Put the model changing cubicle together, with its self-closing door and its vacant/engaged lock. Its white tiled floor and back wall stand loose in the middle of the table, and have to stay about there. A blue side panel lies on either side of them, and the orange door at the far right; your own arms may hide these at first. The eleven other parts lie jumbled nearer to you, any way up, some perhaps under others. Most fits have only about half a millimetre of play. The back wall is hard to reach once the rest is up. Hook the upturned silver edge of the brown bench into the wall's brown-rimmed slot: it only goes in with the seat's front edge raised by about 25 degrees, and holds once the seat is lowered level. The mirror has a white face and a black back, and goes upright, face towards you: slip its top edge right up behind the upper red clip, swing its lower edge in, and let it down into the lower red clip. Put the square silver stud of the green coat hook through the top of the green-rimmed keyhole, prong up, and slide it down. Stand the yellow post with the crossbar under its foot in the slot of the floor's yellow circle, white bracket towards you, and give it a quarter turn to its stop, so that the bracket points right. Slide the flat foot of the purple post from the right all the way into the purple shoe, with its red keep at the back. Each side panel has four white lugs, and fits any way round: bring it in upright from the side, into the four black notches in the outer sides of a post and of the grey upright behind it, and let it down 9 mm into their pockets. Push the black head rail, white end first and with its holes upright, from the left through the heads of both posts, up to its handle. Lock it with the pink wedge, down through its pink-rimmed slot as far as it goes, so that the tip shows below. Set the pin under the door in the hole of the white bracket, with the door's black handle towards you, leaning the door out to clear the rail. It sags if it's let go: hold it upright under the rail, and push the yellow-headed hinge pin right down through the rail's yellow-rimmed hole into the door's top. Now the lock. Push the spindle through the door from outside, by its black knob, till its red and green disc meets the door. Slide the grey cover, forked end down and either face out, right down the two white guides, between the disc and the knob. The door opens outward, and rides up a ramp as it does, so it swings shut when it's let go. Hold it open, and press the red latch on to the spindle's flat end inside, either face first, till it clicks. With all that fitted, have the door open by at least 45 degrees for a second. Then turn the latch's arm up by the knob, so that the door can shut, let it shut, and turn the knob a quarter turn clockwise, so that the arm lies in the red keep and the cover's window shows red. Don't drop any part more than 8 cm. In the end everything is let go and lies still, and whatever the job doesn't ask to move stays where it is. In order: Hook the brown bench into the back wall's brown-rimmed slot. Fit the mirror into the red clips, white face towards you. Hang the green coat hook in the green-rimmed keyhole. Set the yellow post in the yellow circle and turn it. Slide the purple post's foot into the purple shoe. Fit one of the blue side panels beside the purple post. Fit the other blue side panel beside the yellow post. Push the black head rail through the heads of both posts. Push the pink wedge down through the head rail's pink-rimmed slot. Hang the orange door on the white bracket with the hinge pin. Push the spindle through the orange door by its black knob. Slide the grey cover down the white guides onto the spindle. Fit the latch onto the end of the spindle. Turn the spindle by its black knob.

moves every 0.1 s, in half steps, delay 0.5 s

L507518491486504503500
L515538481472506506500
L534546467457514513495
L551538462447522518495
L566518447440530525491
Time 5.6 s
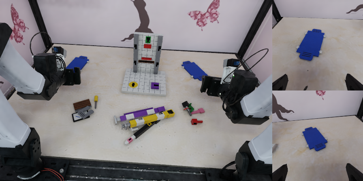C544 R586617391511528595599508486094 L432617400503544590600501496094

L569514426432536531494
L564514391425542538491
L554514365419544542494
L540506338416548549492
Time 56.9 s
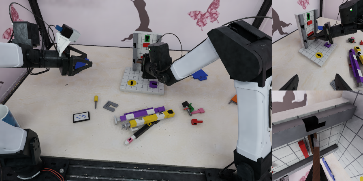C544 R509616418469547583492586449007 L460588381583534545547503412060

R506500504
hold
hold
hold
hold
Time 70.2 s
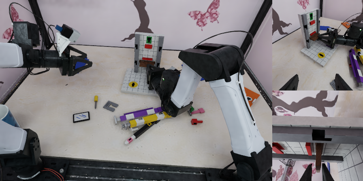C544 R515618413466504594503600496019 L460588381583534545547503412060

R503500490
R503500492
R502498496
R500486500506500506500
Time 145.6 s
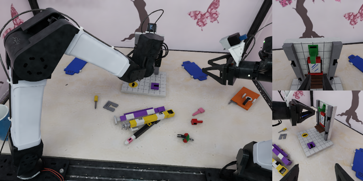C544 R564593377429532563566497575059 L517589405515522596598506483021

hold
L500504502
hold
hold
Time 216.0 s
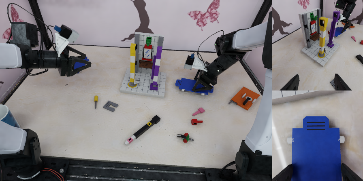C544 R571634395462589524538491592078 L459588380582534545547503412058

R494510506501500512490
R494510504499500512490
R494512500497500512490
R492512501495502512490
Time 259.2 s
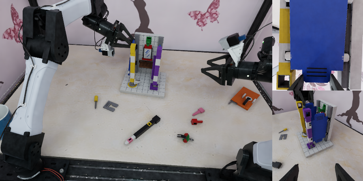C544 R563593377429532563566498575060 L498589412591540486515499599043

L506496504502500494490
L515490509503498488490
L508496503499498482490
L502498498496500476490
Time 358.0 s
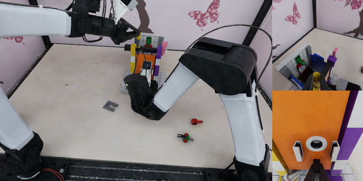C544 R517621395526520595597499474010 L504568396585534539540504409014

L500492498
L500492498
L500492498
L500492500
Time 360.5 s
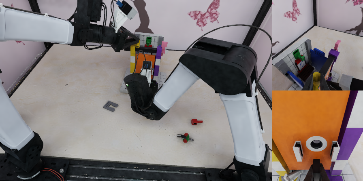C544 R517621395526520595597499474010 L504575396585535540541504409014

L500510500
L500510500
L498510500
L498510502
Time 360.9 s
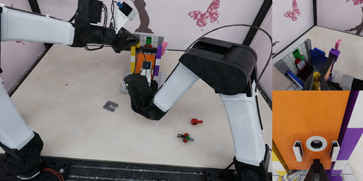C544 R517621395526520595597499474010 L504576396585534540541504409014

L498510500
L500508500
L500508500
L500508500
L500508500
L500508498
L500508498
L500508500
L498508500
L498508500
L500508498496500502514
L500506498496500502511
L500506498496500502509
L500486498
L500486498
L500486498
L489482491504502498500
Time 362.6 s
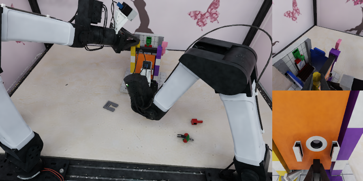C544 R517621395526520595597499474010 L504578396585535539541503409020

L477478484
L456468473
L435456467506500498500
L450458474508502495500
L476454480514506495500
L503446488519510492500
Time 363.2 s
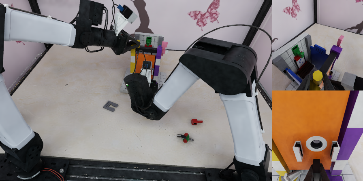C544 R517621395526520595597499474010 L504579396584537539541502409024

L505446490519510490500
L505446490519510490500
L505446490519510490500
L506448494519508492500
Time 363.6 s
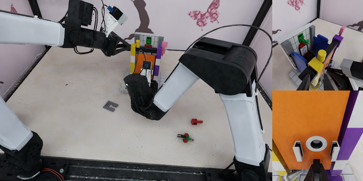C544 R517621395526520595597499474010 L495580394582541540545498411024

L504454498517504493500
L502466504514502495500
L501478508510500495500
L501488508506500498500
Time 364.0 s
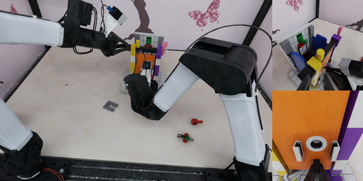C544 R517621395526520595597499474010 L495580393582541539544498410024

L500492506
L500496504
hold
hold
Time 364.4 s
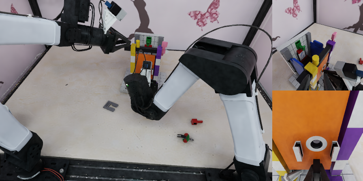C544 R517621395526520595597499474010 L495575391585536539541502409024

R500500500500500500514
R500500500500500500511
R500500500500500500509
R492496499
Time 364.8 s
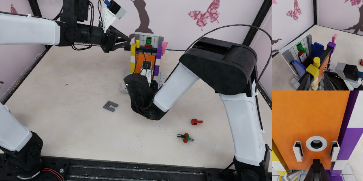C544 R517621395526520595597499474010 L495574392585535539541503409024

R490496499502496504500
R490496499502496504500
R493494490502500504500
R497494482502502504500 L500504502
R497492466502504502500 L500506500
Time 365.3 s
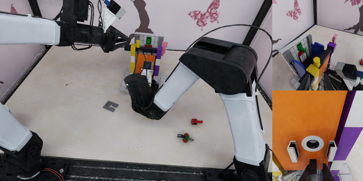C544 R519622395528520594596497473021 L495574392585535539541504409024

R494488450 L500506500
R489482441 L500506500
R486472443502502504500 L500506500
R489472463502502506500 L500506500
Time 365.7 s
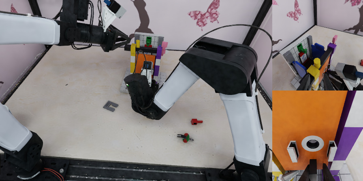C544 R518622395528520594596497473021 L495573392585534540541504409024

R496480478502502506500 L500506500
R501488490 L500506500
R502492494 L500504500
R500490494 L500504500
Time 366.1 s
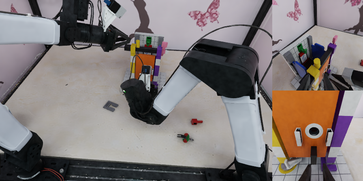C544 R517622388528520594596495473021 L495573392585534540541504409024

R498490494
R498490496
R496490496
R498494498
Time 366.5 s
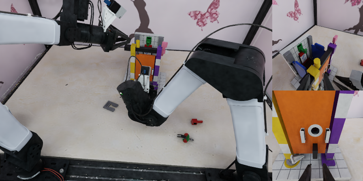C544 R516620385528520594596496472021 L495573392585534540541504409024

hold
hold
hold
R508500499493492492500
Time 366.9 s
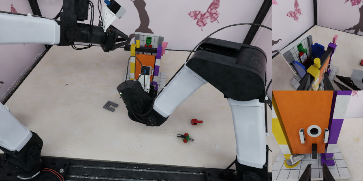C544 R516619385528520594596498472021 L495573392585534540541504409024

R516498499485484487500
R544494501470470478505 L509506491502500504500
R562490503458456471505 L521510482506502506500
R589496505447442468510 L547526458513508511500
R592506501439430467507 L569540436517514517500
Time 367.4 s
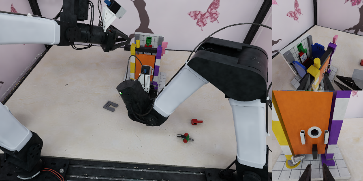C544 R516619384528519594596498472021 L495573392585534540541504409024

R575524490440416473512 L592560413526522520506
R555536480442406480509 L601564404532524520506
R532538467449400492513 L601576400538528519507
R515530461458398501509 L597584400538528519500
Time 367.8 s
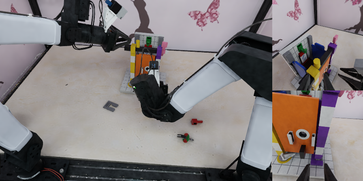C544 R526615383520529594598488483026 L497574391585535540541505409024

R502502454473398516512 L587596401540528519505
R498474452486398529508 L578602396540530519500
R500432454507404542508 L565602387539532517500
R505396460524410550505 L557598383539532515500
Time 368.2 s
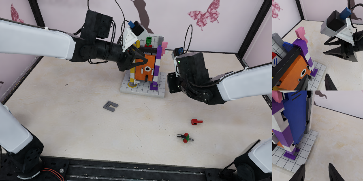C544 R546612385499550587597479513041 L513586375586542529525515404030

R511380465536424549500 L542588388537530511500
R515378467540436547500 L530580397533528509500
R514402475535454535500 L516558425525520506500
R515426485526468526500 L510540445516514503500
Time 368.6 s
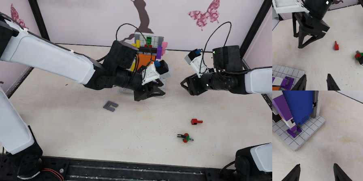C544 R555615380468562571587490547056 L527604355584551517501530405036

R501450490517476519500 L504516474510506499500
R494464494511482515500 L503502492508502497500
R490476497507484512500 L500498500506500496500
R492482497505488510500
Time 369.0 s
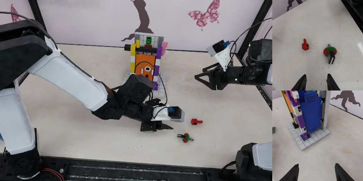C544 R563601378441545567575499566059 L534621333581558507478541412036

R494482498505488510500
R494482500505490510500 L498502496
R496484500505490508500
R496490500502492506500
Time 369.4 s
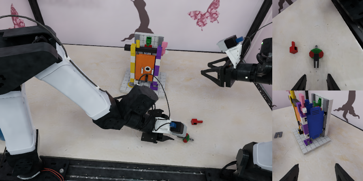C544 R564596377435537566570498571059 L535625328580559506473545415036

R498494498502494504500
hold
hold
hold
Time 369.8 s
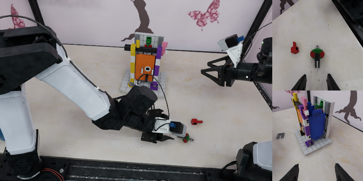C544 R563594377432534565569498573059 L534625329581558507474546415036

hold
hold
L510504501500502498500
L522506500500502496500
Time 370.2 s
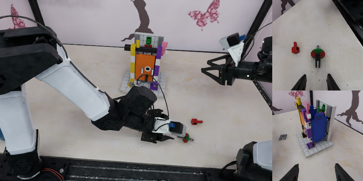C544 R563593377429532563566499575059 L535624329581558508475547416036

L536512501500504494500
L550510502501504492500
L557500506501504490500
L555494506501502490500
L540492505502502494500
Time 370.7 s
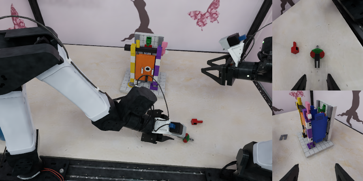C544 R563593377429532563566499575059 L535626329581558507474547415036

L530494502
L518494503
L514494503
L510494503
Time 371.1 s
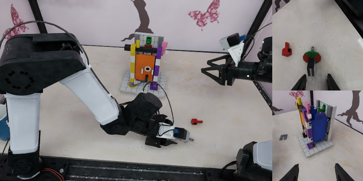C544 R563593377429532563566499575059 L539631329581559506473546416036

L510494503
L510494503
L510494503
L508494503
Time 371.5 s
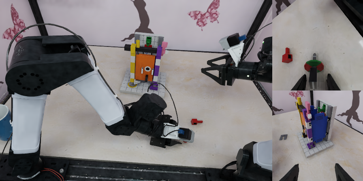C544 R563593377429532563566499575059 L542631328582557506473547416036

L506496502
hold
hold
hold
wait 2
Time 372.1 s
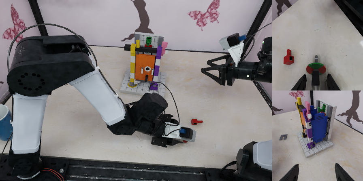C544 R563593377429532563566499575059 L544631329582556506473548416036

hold
L500500502498500500464
L500500500498500500464
L500498500500500498484
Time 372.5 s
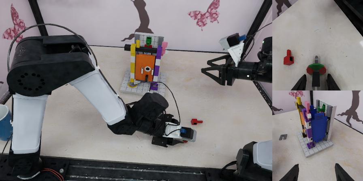C544 R563593377429532563566499575059 L544631329582557506473548416036

L498500500498500500491
L498500500500500498491
L500498500500500498491
hold
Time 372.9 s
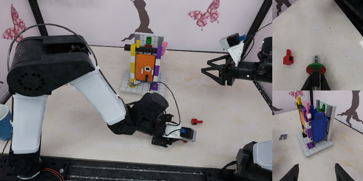C544 R563593377429532563566499575059 L544631329582557506473548416013

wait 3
L496498498498500502491
L494496496
L492480499496498506491
L490462499496496506491
L489434519496482502491
L495410540498468496491
L493406585497436486491
L483414618494408478491
L461434639492386469491
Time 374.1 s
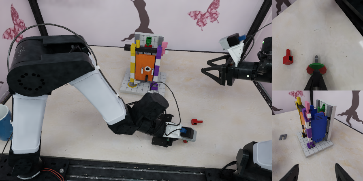C544 R563593377429532563566499575059 L543631329581558505473546416009

L441440651491374461491
L421432647494368446491
L400434638497368438491
L381436620501372432491
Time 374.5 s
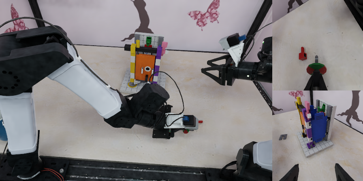C544 R563593377429532563566499575059 L543621334581556518488545411009

L370438606504376427491
L372448588509388431491
L377456574511400437491
L406476561509428455491
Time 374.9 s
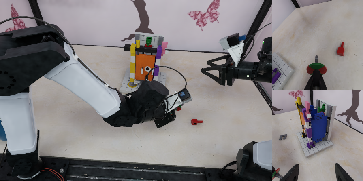C544 R563593377429532563566499575059 L537615352567547557543538418009

L432492555508450473491
L457506543505470490491
L475510534502482500491
L486502521502490502491
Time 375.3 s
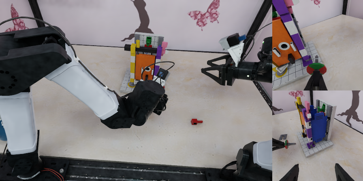C544 R563593377429532563566499575059 L524607366539528588588516456009

L491492515502492500491
L493490511502494500491
L495492508502494502491
L495492508502494502491
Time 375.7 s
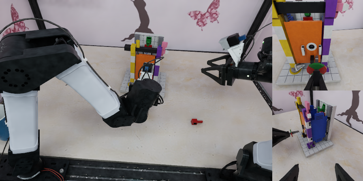C544 R563593377429532563566499575059 L515607374522522595597503477009

L495492508502494502491
L494494506502494502491
L492498505502494504491
L494502502
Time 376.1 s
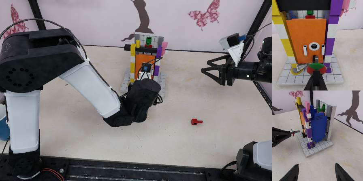C544 R563593377429532563566499575059 L514607375520522595598503479010

L496504500
hold
hold
hold
hold
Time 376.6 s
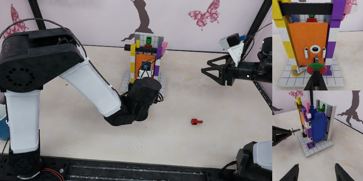C544 R563593377429532563566499575059 L514606376518521596598502481010

L502500502500502500491
L502500506500504498491
L503500514
L506500520
